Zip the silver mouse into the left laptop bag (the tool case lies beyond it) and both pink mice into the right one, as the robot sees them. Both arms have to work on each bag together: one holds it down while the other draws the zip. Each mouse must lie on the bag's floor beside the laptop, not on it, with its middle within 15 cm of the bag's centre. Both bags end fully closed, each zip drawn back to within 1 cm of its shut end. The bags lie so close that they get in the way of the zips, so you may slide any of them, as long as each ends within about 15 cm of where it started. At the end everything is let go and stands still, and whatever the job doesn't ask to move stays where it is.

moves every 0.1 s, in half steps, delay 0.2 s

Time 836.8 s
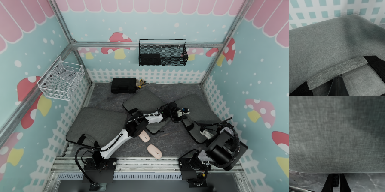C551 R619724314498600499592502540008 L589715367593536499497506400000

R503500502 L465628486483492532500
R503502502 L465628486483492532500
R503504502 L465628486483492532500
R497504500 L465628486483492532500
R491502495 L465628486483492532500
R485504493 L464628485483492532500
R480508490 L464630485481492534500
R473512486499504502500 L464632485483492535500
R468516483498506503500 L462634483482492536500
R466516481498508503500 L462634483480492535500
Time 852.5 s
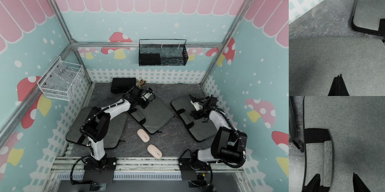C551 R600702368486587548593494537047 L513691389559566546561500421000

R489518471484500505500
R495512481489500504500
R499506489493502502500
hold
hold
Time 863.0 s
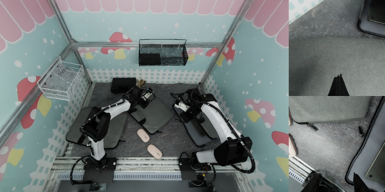C551 R566681342482598506578511562050 L513691389559566546561500421000

R417546425505506481507
R410546427507504485510
R403546429507504488506
R400552430506504489509
R396556432506504489507
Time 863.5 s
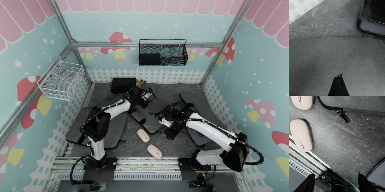C551 R545691321494600499569505572065 L513691389559566546561500421000

R404556441506504492508
R411554451506506495505
R441544482510510500500
R462538503510512503500
R481520515511510506500
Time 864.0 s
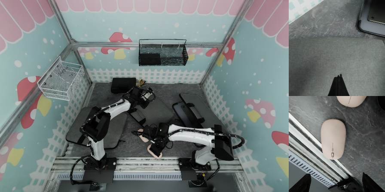C551 R525704303502600494562503578077 L513691389559566546561500421000

R493514515510508500500
R499510514508506499500
R502508514510506497500
R503506515508506496500
R506506515508506496500
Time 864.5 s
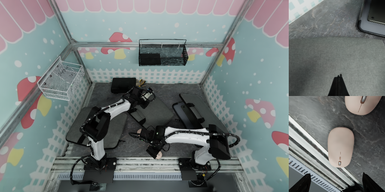C551 R522706303499600496564504577077 L513691389559566546561500421000

R507506513508504496500
R505504509507502498500
R504502508
R501500506
hold
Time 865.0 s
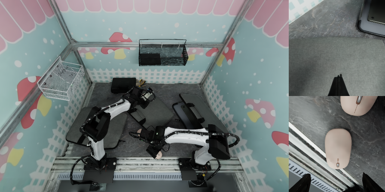C551 R522707304500600498565501576077 L513691389559566546561500421000

hold
hold
hold
R500518503
R502536507500496500500
R502554507
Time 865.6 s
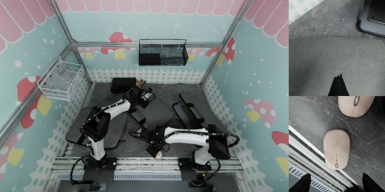C551 R522707305500600499566500576077 L513691389559566546561500421000

R498562509500494500500
R493560509500494503500
R488554509501494506500
R485546509502496507500
R485540506502496507500
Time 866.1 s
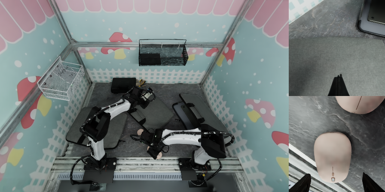C551 R525719305503600499565499576077 L513691389559566546561500421000

R485526506501498506500
R488512506
R489504504
R495500504
R496500502499498502495
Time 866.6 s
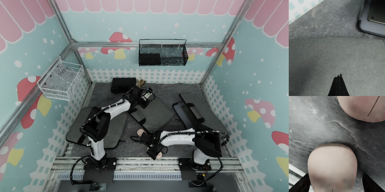C551 R524724305501600499564500577077 L513691389559566546561500421000

R499500502499498502495
R499500502500498500490
R498500499500498500490
R498500499500498500490
R498500499500498500490
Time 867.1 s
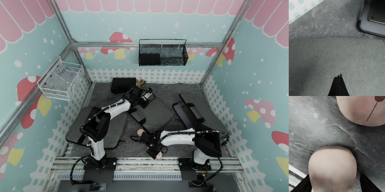C551 R523724306501600499564500577067 L513691389559566546561500421000

R498500499500500500490
R498500499500500500490
R498500499500500500495
R498500499500500500495
R500500500500500500495
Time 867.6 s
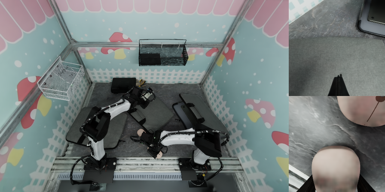C551 R523724306501600499564500577057 L513691389559566546561500421000

R500500500500500500505
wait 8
R500482500
R500464500
R502426507500502500500
R505392514
R534396554506514495500
R567420593511524486500
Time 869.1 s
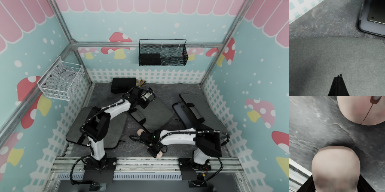C551 R522718307501600499564500577057 L513691389559566546561500421000

R602460623514534473500
R614480634516534467500
R608486638517532468500
R601490640517530468500
R599490643520530468500
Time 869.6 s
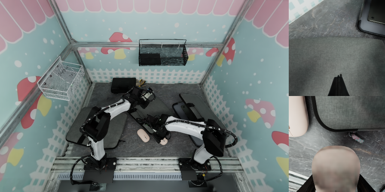C551 R537709330512599505580487558057 L513691389559566546561500421000

R598488645520530468500
R599488643520530468500
R601486640520530468500
R600492609515522474500
R601498581512514479500
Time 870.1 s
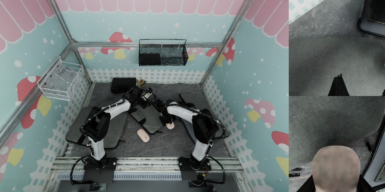C551 R553710357529595509588470537057 L513691389559566546561500421000

R584500545507504485500
R565502533505498491500
R538500520505494494500
R521500509502494494500
R510496503504496495500
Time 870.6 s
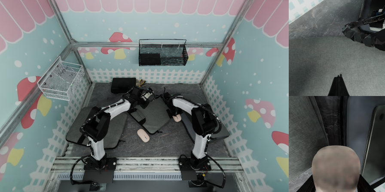C551 R569711370538592510588461526057 L513691389559566546561500421000

R508494503
R509492502
R510492500
R508492499
R506492499
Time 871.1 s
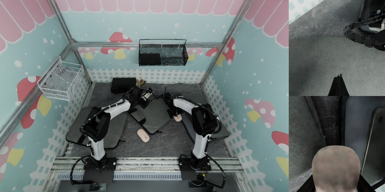C551 R570712371539592511587460528057 L513691389559566546561500421000

R503490502
R502490501
R499492502
R499492502
R500496500
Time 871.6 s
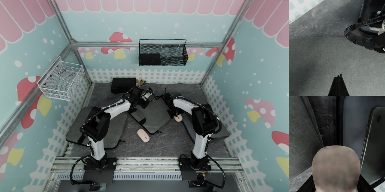C551 R571712371540591511586458528057 L513691389559566546561500421000

hold
hold
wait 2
R513506500
R528510499
R550518501
